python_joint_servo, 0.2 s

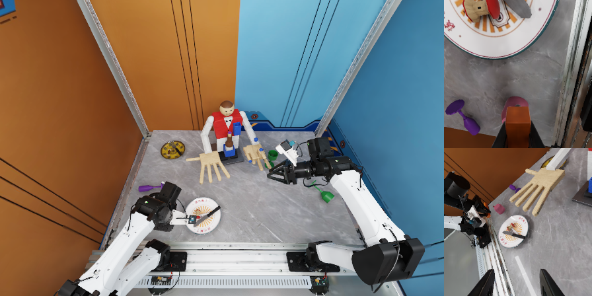R joints 7 72 72 -58 -58 -20, 250 -127 290, 16 88 -46, 76 -40 -51, 46. L joints -21 48 41 -73 -9 75, 138 279 114, 21 8 -97, -97 11 -20, 18. Camera -123 55 885, 64 1 -77, 0 -100 -1
right.servo_j([0.130, 1.256, 1.253, -1.012, -1.017, -0.356])
right.gripper.move(0.046)
left.servo_j([-0.372, 0.839, 0.724, -1.274, -0.151, 1.310])
left.gripper.move(0.018)

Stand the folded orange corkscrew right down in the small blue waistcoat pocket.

right.servo_j([0.268, 1.366, 1.360, -1.013, -0.960, -0.218])
left.servo_j([-0.501, 0.740, 0.714, -1.304, -0.206, 1.316])
left.gripper.move(0.000)
